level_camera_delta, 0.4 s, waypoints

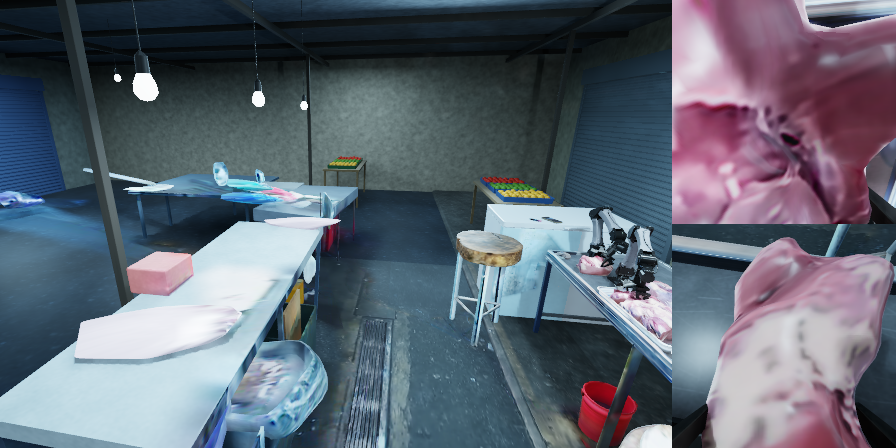R 1843 1005 2243, -61 79 0, 1 1 100, 91. L 1729 1016 1784, -5 100 2, 23 -1 97, 91. Camera 1082, 0 30 95, 100 0 0

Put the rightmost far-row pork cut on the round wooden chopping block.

R497503499501498500501 L496501500500500501501
